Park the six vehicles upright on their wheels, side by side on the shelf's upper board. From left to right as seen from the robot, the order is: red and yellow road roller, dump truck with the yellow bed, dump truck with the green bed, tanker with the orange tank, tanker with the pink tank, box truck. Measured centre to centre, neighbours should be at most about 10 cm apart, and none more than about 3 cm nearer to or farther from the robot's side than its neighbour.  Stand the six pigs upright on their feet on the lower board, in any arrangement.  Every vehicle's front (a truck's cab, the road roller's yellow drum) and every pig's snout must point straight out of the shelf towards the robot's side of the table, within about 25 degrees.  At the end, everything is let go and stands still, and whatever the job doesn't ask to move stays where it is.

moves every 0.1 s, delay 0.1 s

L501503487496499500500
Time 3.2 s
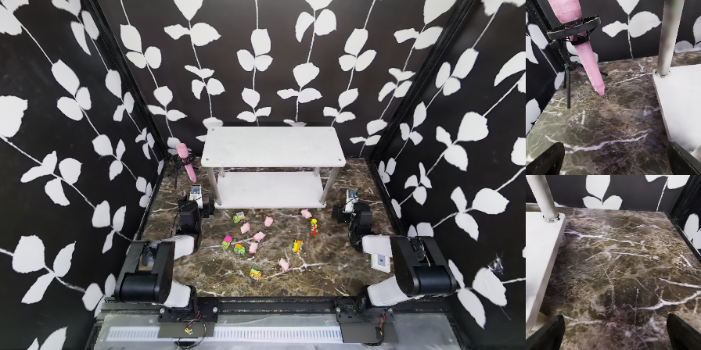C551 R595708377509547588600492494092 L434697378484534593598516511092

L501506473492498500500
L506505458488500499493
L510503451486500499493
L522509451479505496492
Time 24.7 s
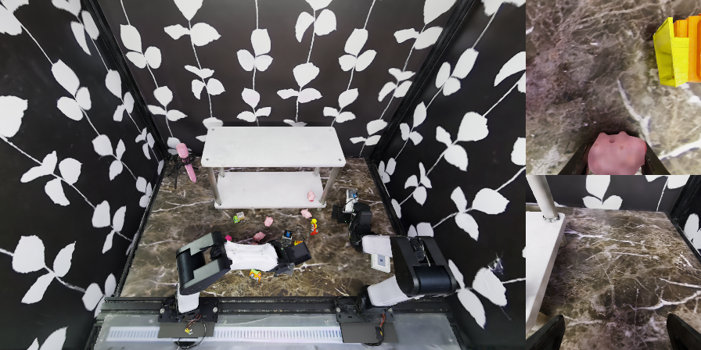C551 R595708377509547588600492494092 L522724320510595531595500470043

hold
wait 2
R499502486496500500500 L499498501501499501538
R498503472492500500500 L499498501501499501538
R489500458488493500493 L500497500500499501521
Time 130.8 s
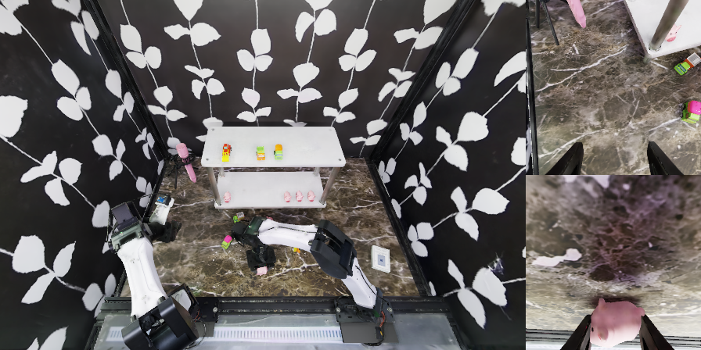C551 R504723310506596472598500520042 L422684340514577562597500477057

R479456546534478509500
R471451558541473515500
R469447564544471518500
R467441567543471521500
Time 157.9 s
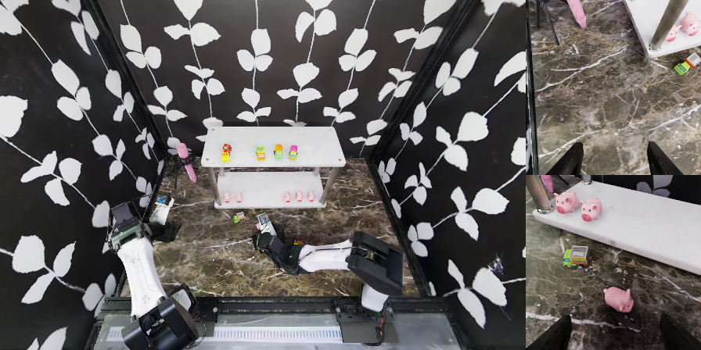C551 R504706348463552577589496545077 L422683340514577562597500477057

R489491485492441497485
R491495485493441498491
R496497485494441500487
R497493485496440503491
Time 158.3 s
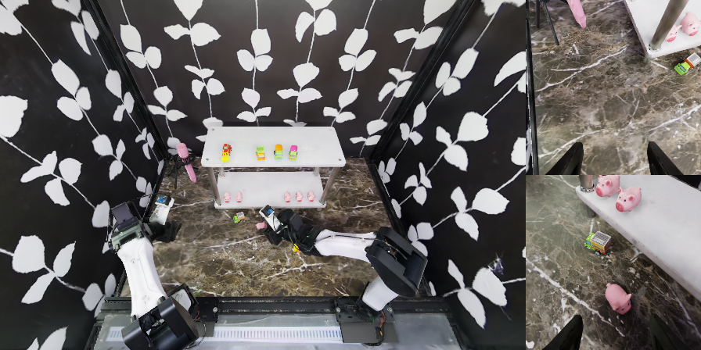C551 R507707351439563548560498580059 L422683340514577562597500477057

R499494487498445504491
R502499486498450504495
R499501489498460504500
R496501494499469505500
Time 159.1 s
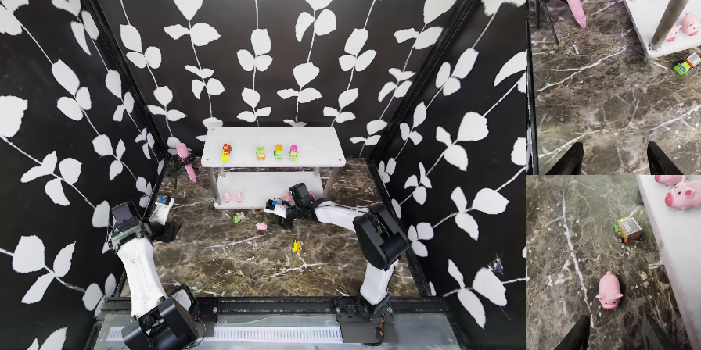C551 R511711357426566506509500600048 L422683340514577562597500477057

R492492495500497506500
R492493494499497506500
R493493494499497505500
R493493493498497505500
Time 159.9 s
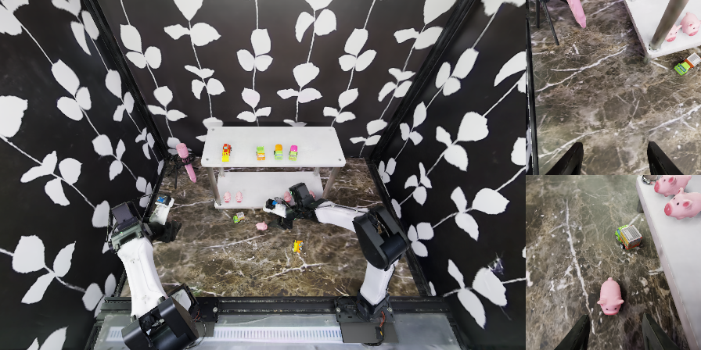C551 R510710357423563505507501600048 L422683340514577562597500477057

R498498498
hold
hold
hold
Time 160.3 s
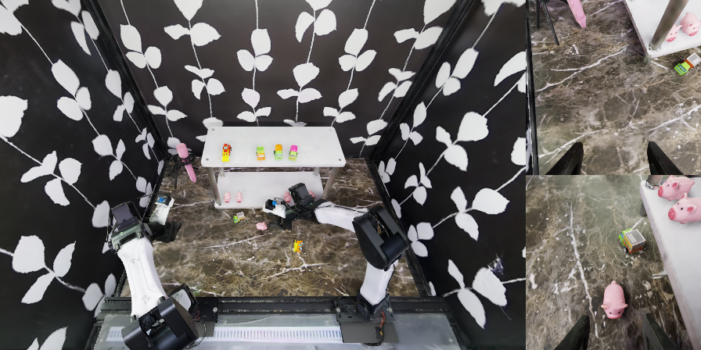C551 R509709356422562504506502600048 L422683340514577562597500477057

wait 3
R501498501
R501499501
R501499501
R492508504503498501500
R484517506506496503500
R481530506504497502500
R482543505501499500500
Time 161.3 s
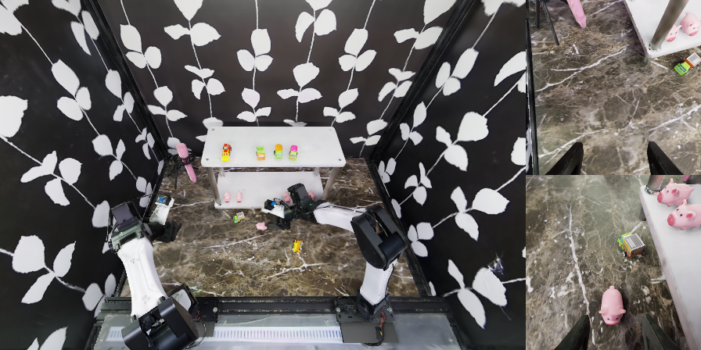C551 R507710357421561505505499600048 L422683340514577562597500477057

R488539503
R493531503499501499500
R498520503499501498500
R500516501498501497500
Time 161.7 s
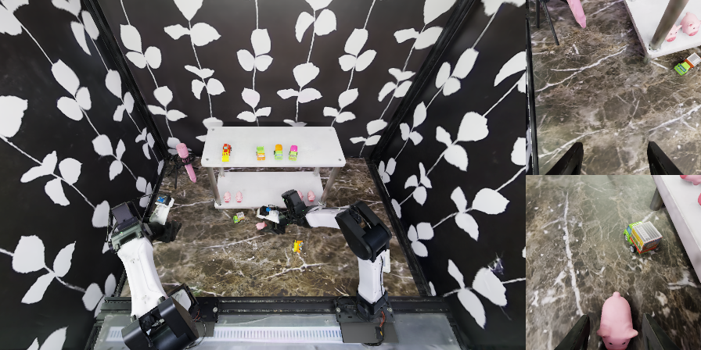C551 R503720356420561503503500600048 L422683340514577562597500477057

R501513501498500497495
R501513501499500497495
R501513501499501497494
R501512501499501497494
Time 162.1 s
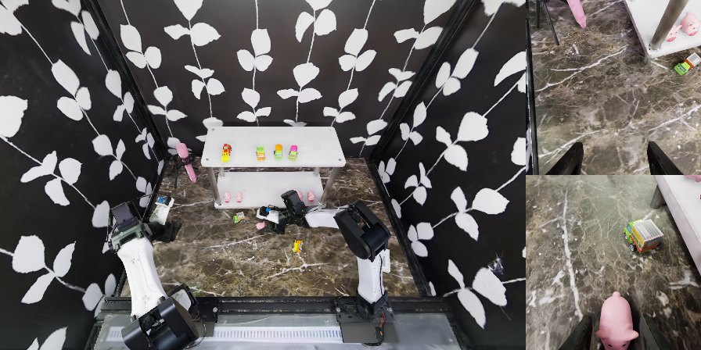C551 R503721356420561502503500600043 L422683340514577562597500477057

R501512501499501497494
R501512501499501497494
R501510501499500498494
R500506502499500499494
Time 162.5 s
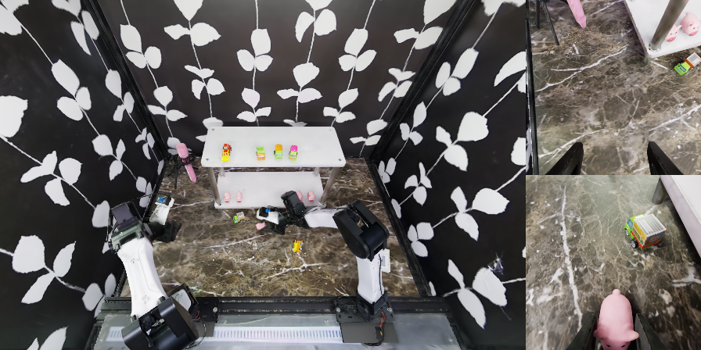C551 R503723356421562502503501600035 L422683340514577562597500477057

R499501502500500500494
R499498503501500500494
R500498502501500500494
R500498501501500500494
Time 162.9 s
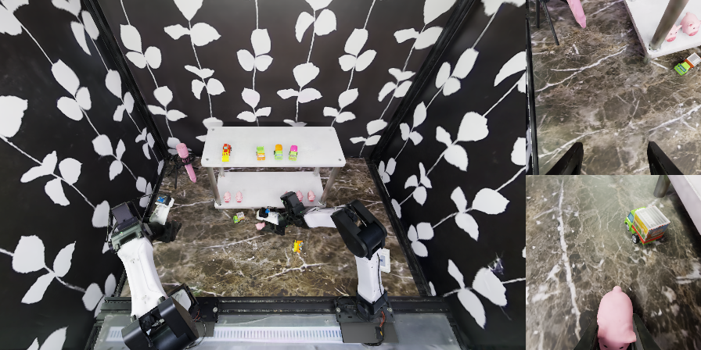C551 R503724356422563502504501600027 L422683340514577562597500477057

R500499500500500500494
R500499500500500500495
R500499500500500500495
R499485502500507501507
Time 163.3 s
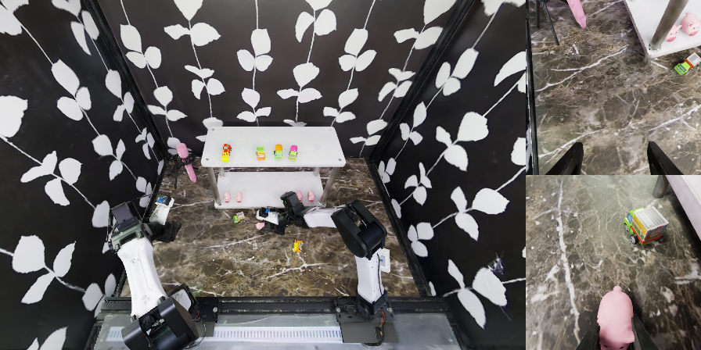C551 R503724356422563502504501600025 L422683340514577562597500477057

R497472504500514501500
R496457501501531506500
R495444498503546512500
R502450491503553511500
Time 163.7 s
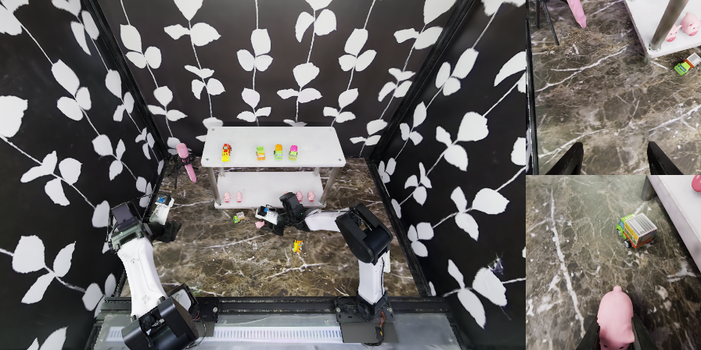C551 R502719354424564513518501598025 L422683340514577562597500477057

R507457492502556510500
R517462501502555506500
R525464507501553502500
R533465525501553499500
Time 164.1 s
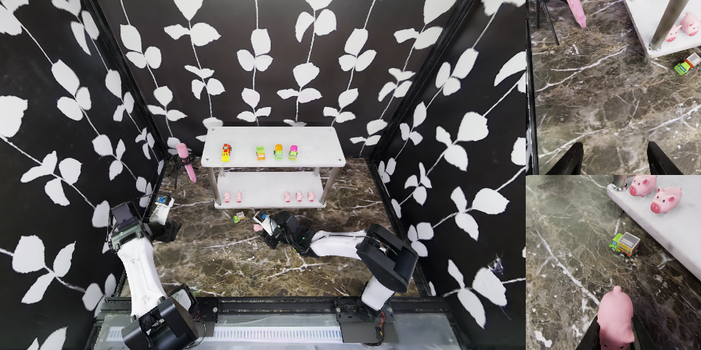C551 R501708346435560546558501582025 L422683340514577562597500477057

R537467538500552496500
R529468551501548498500
R522474554501544499500
R512497552499541498500
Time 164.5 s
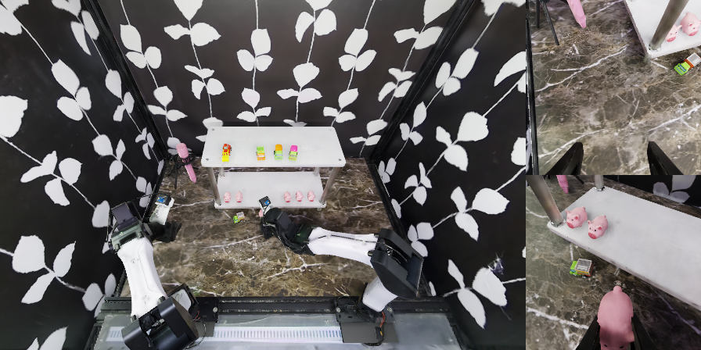C551 R504695356461560570587500549025 L422683340514577562597500477057

R506513549497540496500
R500522546497536497500
R497524543497532497500
R496524538499525499500
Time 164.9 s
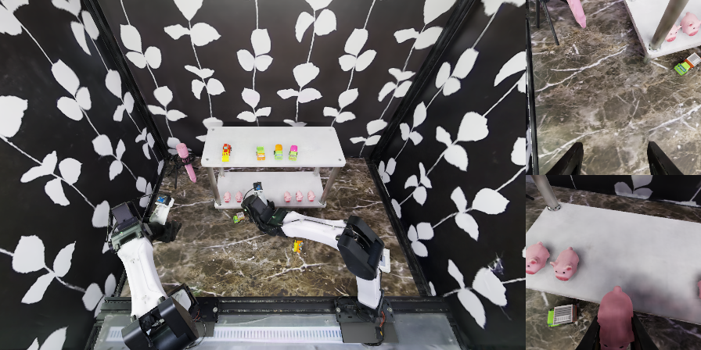C551 R498698372486562577598499519025 L422683340514577562597500477057

R495523536500520501500
R498521527502511502500
R498518521503505502500
R504511513503503501500
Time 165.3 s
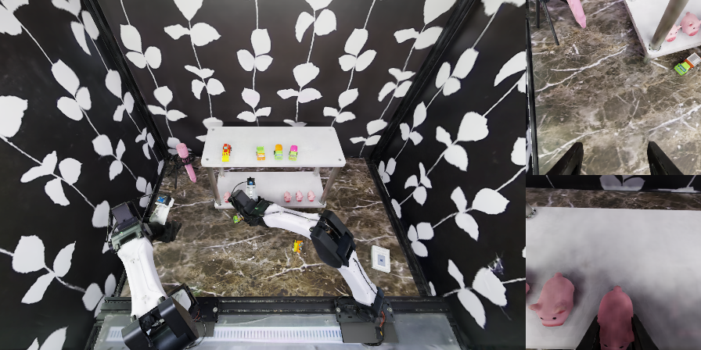C551 R492706381496564577600500505025 L422683340514577562597500477057

R505505510503502501500
R506503507502502500500
R507504506
R507504505
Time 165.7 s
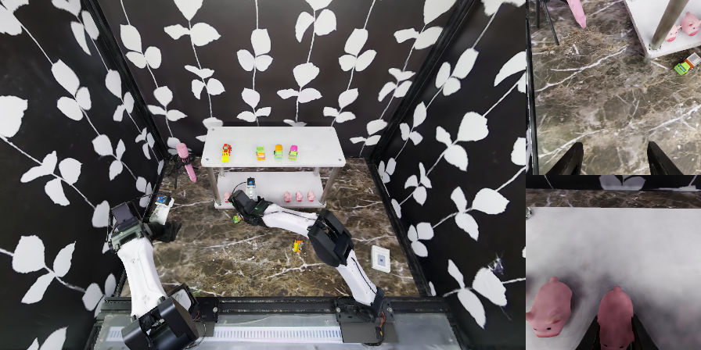C551 R492707382496563578600501504025 L422683340514577562597500477057

R507504505
R507504505
R507504505
R505504503
R503502502
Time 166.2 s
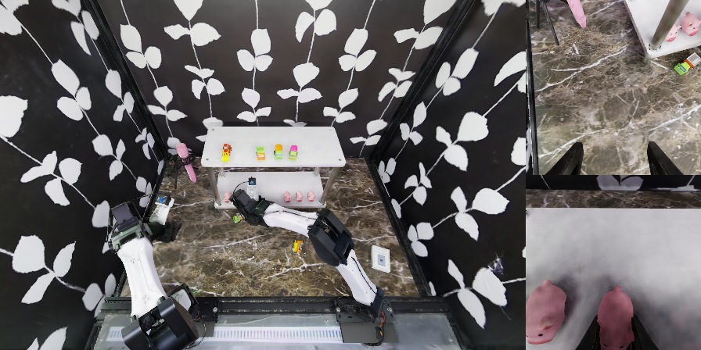C551 R493708383496563578600501504025 L422683340514577562597500477057

hold
hold
hold
hold
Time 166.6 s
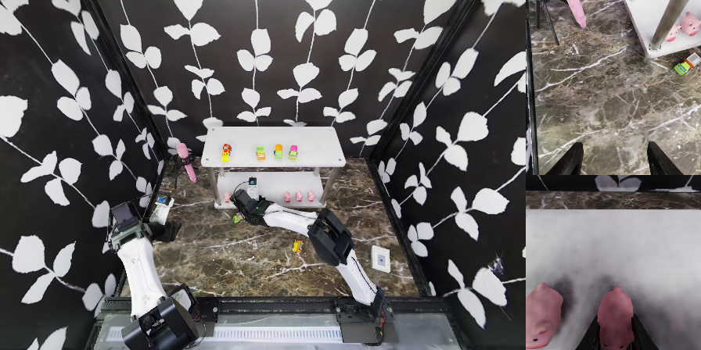C551 R494708384497562578600501503025 L422683340514577562597500477057

hold
hold
hold
R499499499500500500527
R499498499500500500527
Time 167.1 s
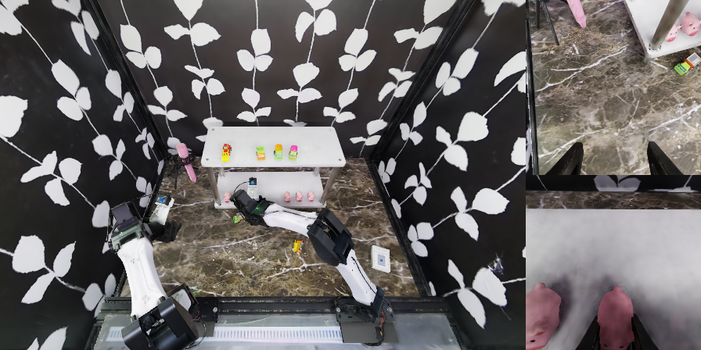C551 R494708384498562578600500502031 L422683340514577562597500477057

R499498499500500500517
R500498500
R504483493499501498500
R507468487498502497500
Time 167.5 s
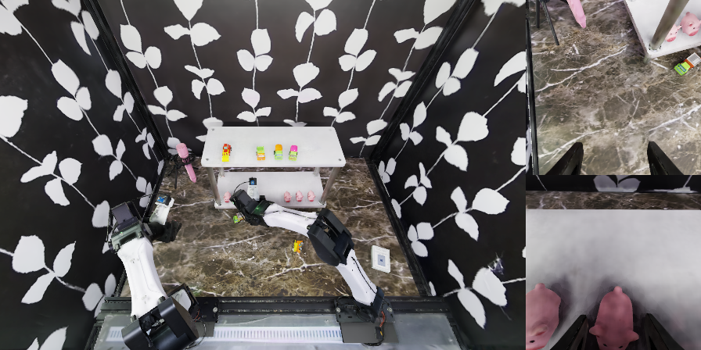C551 R494708384498562578600500502052 L422683340514577562597500477057

R500446486510500500500
R488422487523499506500
R481422477528495509500
R478433471528493510500
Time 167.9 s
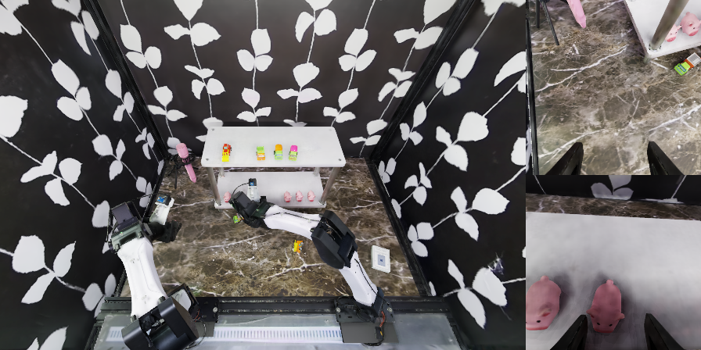C551 R495701380500557582600495503052 L422683340514577562597500477057

R469466466522487511508
R458491465516482511508
R454507466512477510510
R453512468510473510506
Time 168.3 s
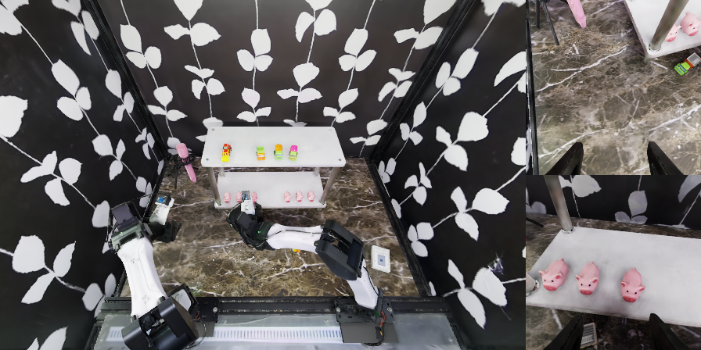C551 R487698368486541590599497516061 L422683340514577562597500477057

R464519478506476508505
R474525486503480505500
R484516495501489504500
R491506501500496504500
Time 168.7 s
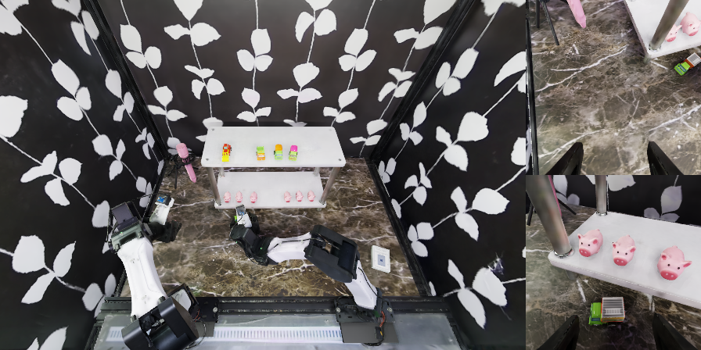C551 R481709361470538588594497534066 L422683340514577562597500477057

R493496502500499504500
R493493501500499504500
R492492501500498504500
R492492501500499504500
R492492501500499504500
R492493500500498504500
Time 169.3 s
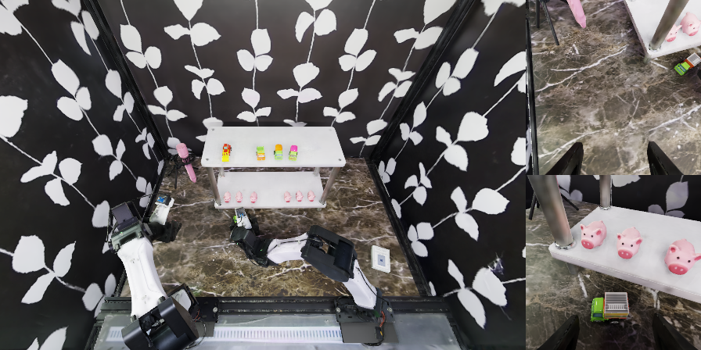C551 R481711361469538587593496535066 L422683340514577562597500477057

R495496500500499503500
R496498500499499503500
R497498500
R498498500
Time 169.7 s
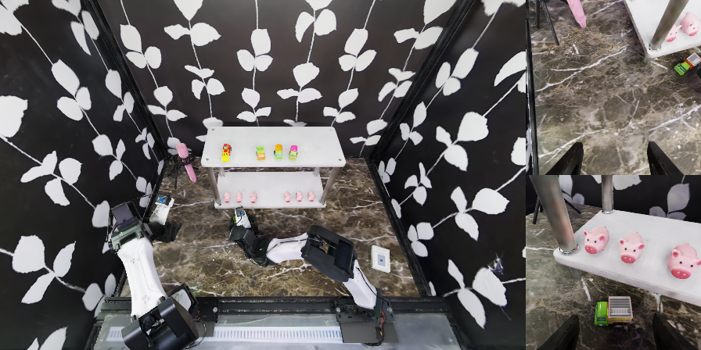C551 R479710361467537587593499536066 L422683340514577562597500477057

hold
hold
hold
hold
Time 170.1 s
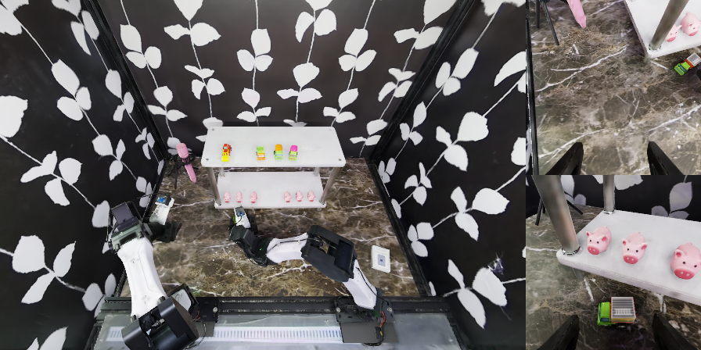C551 R479710361466537587593500536066 L422683340514577562597500477057

R495506507502499502500
R489513514503498503500
R489524518502499502500
R493532519
R497527514
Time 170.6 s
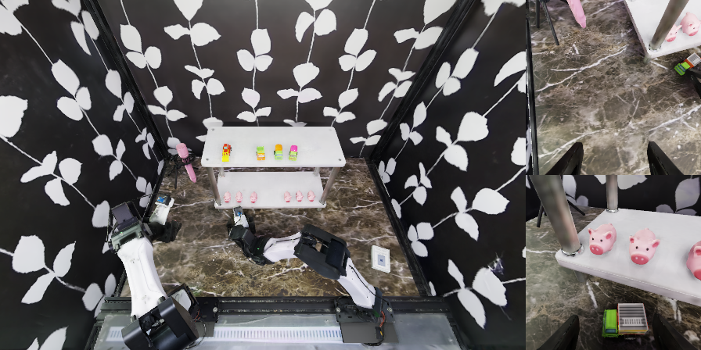C551 R476715364465535587593503537066 L422683340514577562597500477057

R498520510500500498500
R500511506
R501506504500500497500
R503504503500500497495
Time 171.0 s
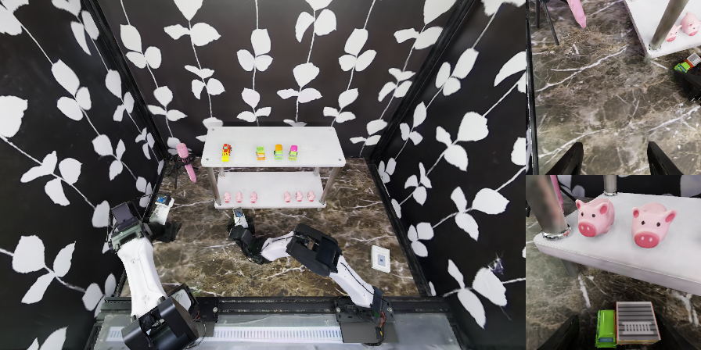C551 R475722367465536586593503536066 L422683340514577562597500477057

R503505502500500497495
R503505502500500497494
R503505502500500497494
R503505502500500497494
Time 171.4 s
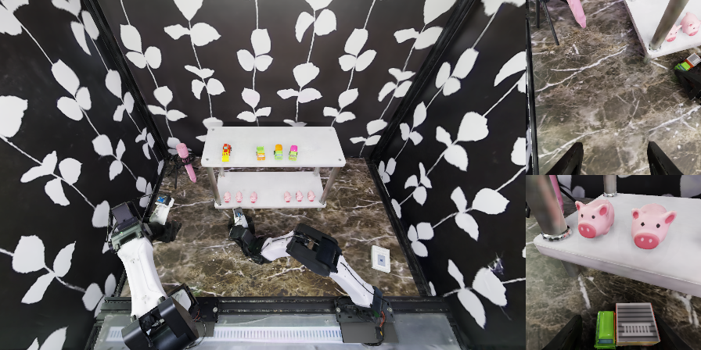C551 R475721367465536587593503536060 L422683340514577562597500477057

R503505502500500497494
R502505502500500497494
R502504501500500498494
R501502500500500498494
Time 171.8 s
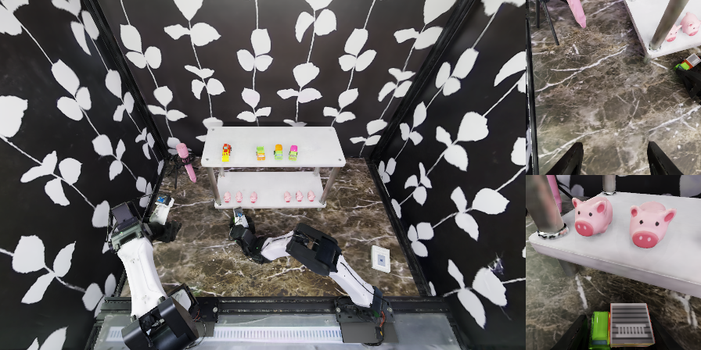C551 R476722367465536587593502536052 L422683340514577562597500477057

R500501500500500499494
R500500500500500499494
R500500500500500500494
R501501500500500500495
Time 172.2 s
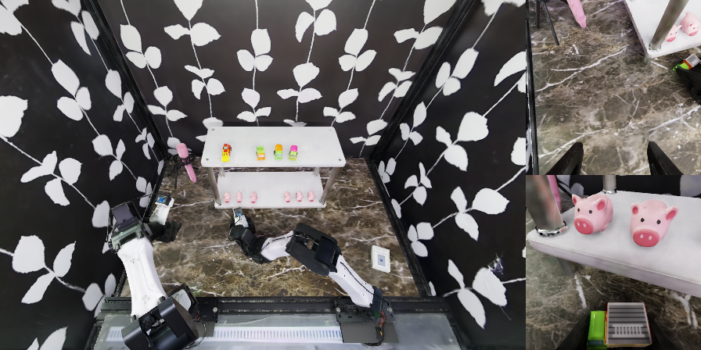C551 R476722367466536587593501537046 L422683340514577562597500477057

R501500500500501500495
R505492487500500499507
R509483474499500498500
R518466464499495496500
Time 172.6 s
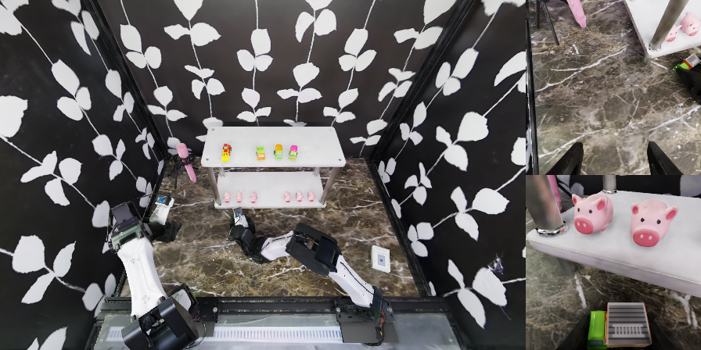C551 R477722367466537587593500536046 L422683340514577562597500477057

R523449456499489495500
R528433462499487497500
R531426471499487499500
R534430476498486499500
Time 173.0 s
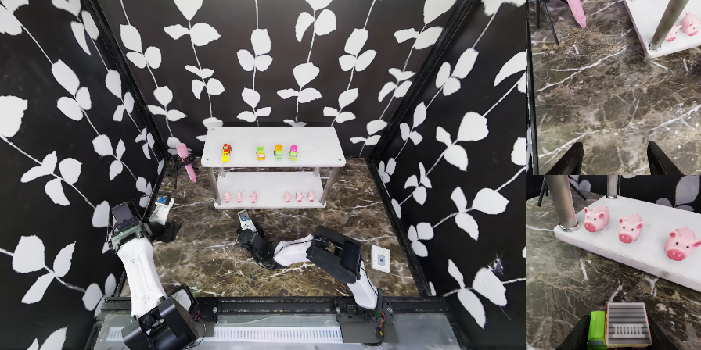C551 R485710356461541583590495544046 L422683340514577562597500477057

R538440476497485496500
R541444479495485495500
R542443480495484494500
R542440479494482495500
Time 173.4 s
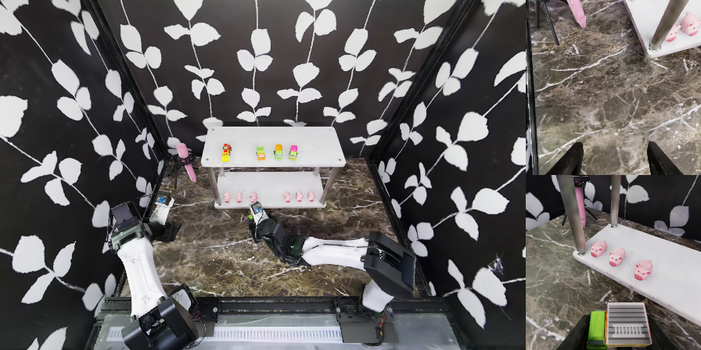C551 R495689351452541578584497554046 L422683340514577562597500477057

R543441477494480494500
R543440476493478495500
R542435476493475496500
R541434477494473498500
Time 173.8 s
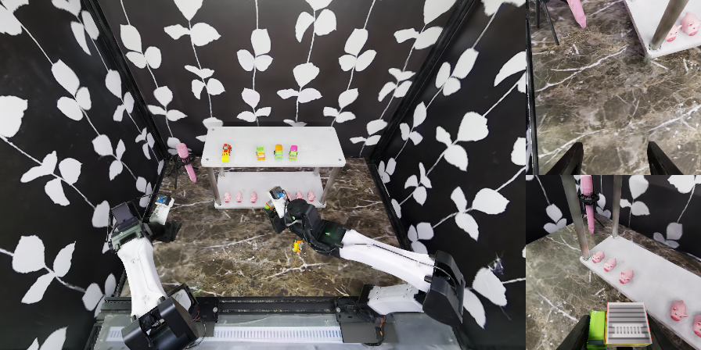C551 R511663349441544568575498567046 L422683340514577562597500477057

R539436477494471499500
R535443480494469500500
R532448482495467501500
R529454491498465504500
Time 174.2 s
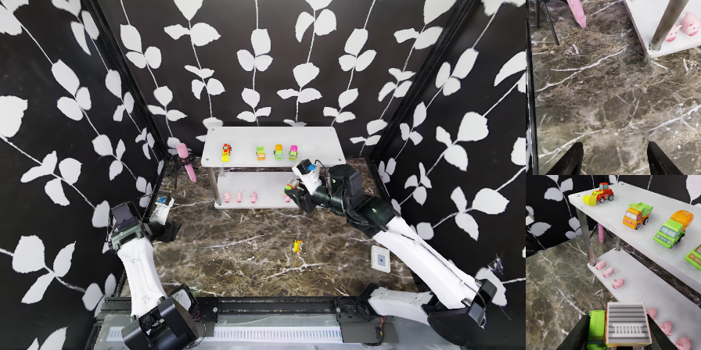C551 R526638351429543556561500579046 L422683340514577562597500477057

R526460499500464507500
R522474511502464509500
R519481518504464511500
R513497525504467512500
